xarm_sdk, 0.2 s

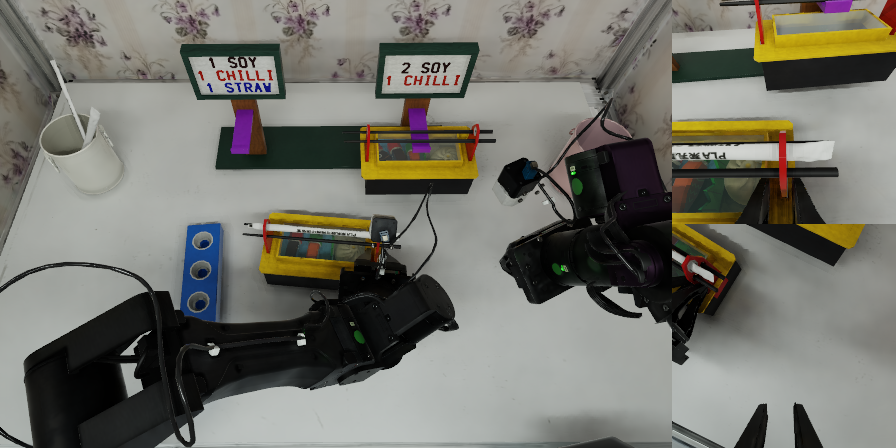R 254 -235 183, 39 19 -90, 44 -90 0, 17. L 312 -67 78, 88 -8 -47, -9 -100 -1, 14. Camera 8 -9 717, 49 0 -87, 0 -100 0
right.set_servo_cartesian([254.4, -234.8, 182.7, -179.9, -25.8, 25.8])
right.set_gripper_position(170)
left.set_servo_cartesian([311.6, -67.4, 77.9, -178.6, -62.0, -6.7])
left.set_gripper_position(147)

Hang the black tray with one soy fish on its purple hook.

right.set_servo_cartesian([254.5, -234.8, 183.0, -179.8, -25.8, 25.7])
right.set_gripper_position(176)
left.set_servo_cartesian([312.7, -69.2, 77.8, -180.5, -61.8, -5.3])
left.set_gripper_position(141)
